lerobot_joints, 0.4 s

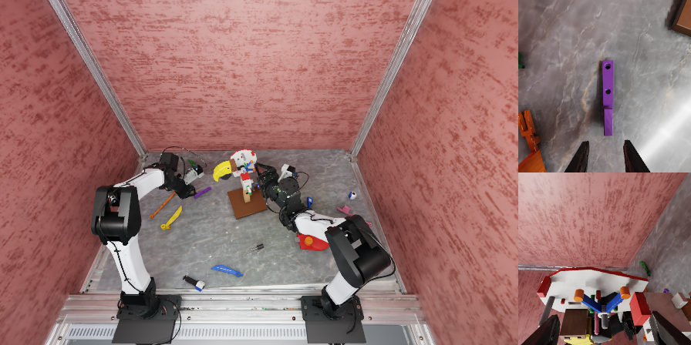R joints 28 93 44 47 -6 85, 413 -57 238, 82 57 -5, 2 -11 -99, 74. L joints -1 115 82 -37 16 43, 447 244 61, 31 -29 -91, -74 -67 -4, 29. Camera -124 -60 889, 64 0 -77, 0 -100 0
{"right_j1.pos": 28.4, "right_j2.pos": 93.0, "right_j3.pos": 44.0, "right_j4.pos": 46.6, "right_j5.pos": -6.3, "right_j6.pos": 85.4, "right_grip.pos": 83, "left_j1.pos": -0.6, "left_j2.pos": 115.4, "left_j3.pos": 81.7, "left_j4.pos": -36.8, "left_j5.pos": 15.9, "left_j6.pos": 43.4, "left_grip.pos": 32}

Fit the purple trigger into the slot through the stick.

{"right_j1.pos": 28.4, "right_j2.pos": 93.0, "right_j3.pos": 44.0, "right_j4.pos": 46.6, "right_j5.pos": -6.3, "right_j6.pos": 85.4, "right_grip.pos": 83, "left_j1.pos": -1.4, "left_j2.pos": 119.5, "left_j3.pos": 80.4, "left_j4.pos": -32.5, "left_j5.pos": 15.3, "left_j6.pos": 42.4, "left_grip.pos": 31}
